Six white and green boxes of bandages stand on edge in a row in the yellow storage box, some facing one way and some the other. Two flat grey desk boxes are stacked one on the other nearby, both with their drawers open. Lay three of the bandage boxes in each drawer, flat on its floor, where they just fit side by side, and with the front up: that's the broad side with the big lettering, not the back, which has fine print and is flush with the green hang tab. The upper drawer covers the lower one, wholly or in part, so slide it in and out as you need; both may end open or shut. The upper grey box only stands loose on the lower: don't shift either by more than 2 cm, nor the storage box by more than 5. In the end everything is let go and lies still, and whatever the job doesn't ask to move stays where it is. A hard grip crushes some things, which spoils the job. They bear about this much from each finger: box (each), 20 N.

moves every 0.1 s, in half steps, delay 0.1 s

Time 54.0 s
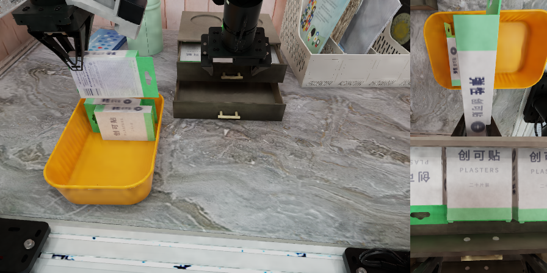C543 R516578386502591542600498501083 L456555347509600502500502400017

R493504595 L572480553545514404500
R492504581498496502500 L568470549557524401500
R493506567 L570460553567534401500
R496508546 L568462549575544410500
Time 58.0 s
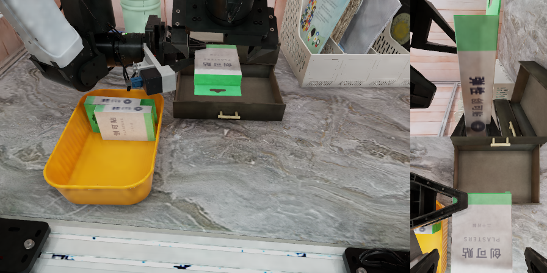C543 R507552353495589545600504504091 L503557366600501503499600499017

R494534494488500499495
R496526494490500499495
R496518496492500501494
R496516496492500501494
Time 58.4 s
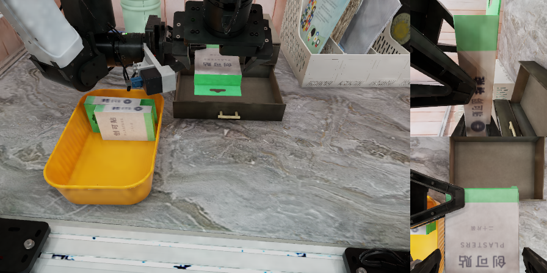C543 R506557353497591542600502503086 L503557366600501503499600499017

R496516494492500501494
R496514494492498501494
R496514494492498501494
R496514494492498499494
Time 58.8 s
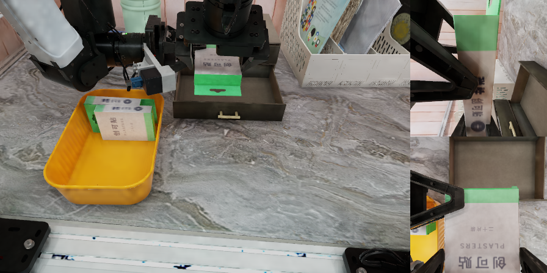C543 R506557353496591541600503503078 L503557366600501503499600499017

R498512496494498498494
R498508496496498498494
R498502496498498500495
R498500496
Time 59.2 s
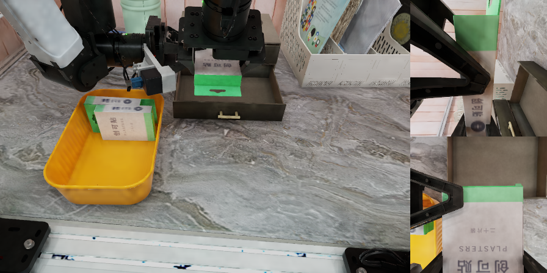C543 R506559353497592539600502502071 L503558366600501503499600498017

R498500496
R498500498498498500507
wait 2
L500498500502502500518
L500498500502502500518
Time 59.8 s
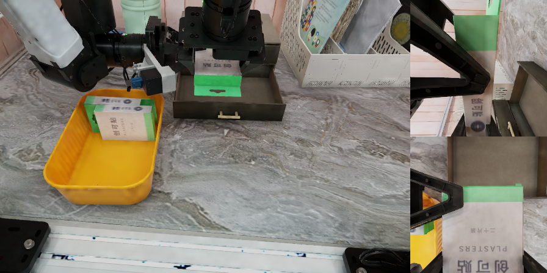C543 R506559352496592538600503502071 L503558366600501503499600498020

L496498498502502500511
R502494504 L492500497
R502494504 L481500491502504500500
R502494504 L471500488502506500500
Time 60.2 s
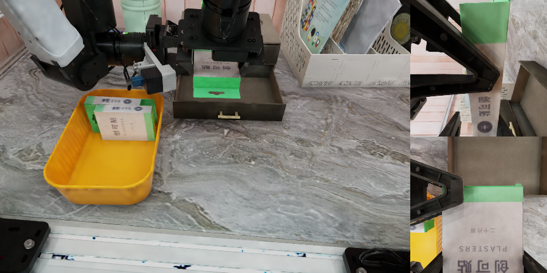C543 R506560352496593537600503503071 L503557367600501502499600498034

R500494504 L447516486494506504500
R500494506 L425532484487506509500
R501496514504500502500 L415544468462502525500
R502502522506498504500 L414548450441498539500
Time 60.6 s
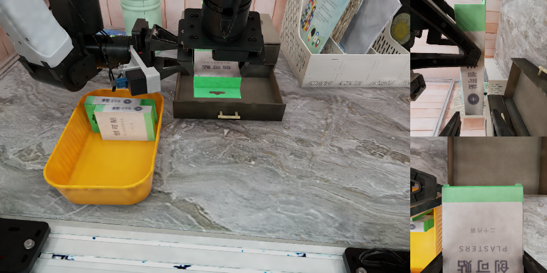C543 R506560352496593537600503503071 L495561367600504503496600493034

R509516535 L425532434421492562500
R516530549502498502500 L432532421402486584500
R526542554498498500500 L435528435391468599500
R526550554492496499500 L430512445386452613500
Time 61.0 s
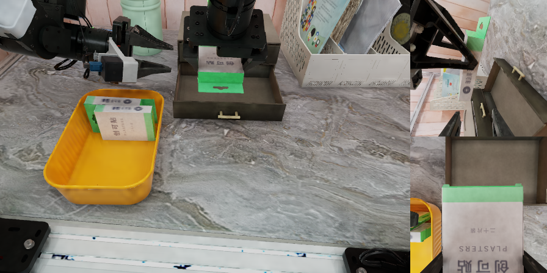C543 R508561358496592539600503503071 L487561365598521504481594473034

R526556552490496499500 L423498440383434621500
R524558550488494499500 L416492430382420629500
R518554551488496501500 L414496418384404629500
R514552551488496501500 L405502415392392629500
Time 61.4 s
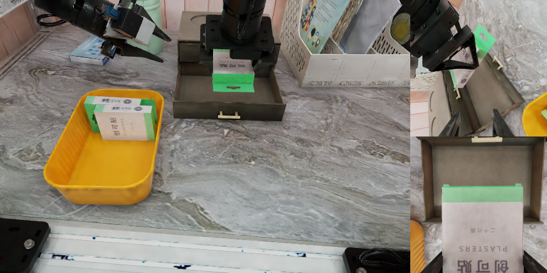C543 R515568367500594534600500501071 L485557366581557510460567438034

R506548556490496503500 L402510419411384619500
R501542560492496505500 L402520429432384608500
R494534557494498504500 L420536446451396592500
R490530551494498504500 L439536461470410577500
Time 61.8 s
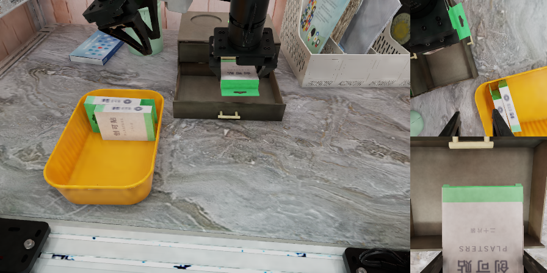C543 R519576375502596529600498500071 L480553359542590511472524407034

R487520537496498504500 L456556471484440551500
R488514525496498504500 L470572478494464529500
R491508511496498504500 L470572478493482517500
R494504502 L474562480493492513500
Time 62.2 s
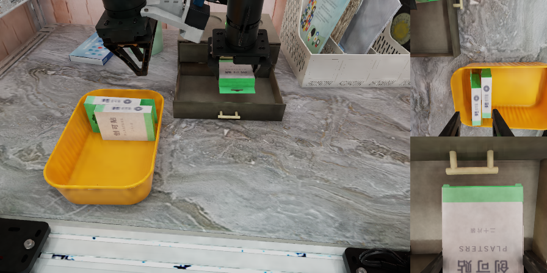C543 R518580382502596527600498500071 L476562354510599508499508400034

R496506498 L485530489496496506500
R496506496 L491516493
R496506496 L491510491
R496504496 L489510489
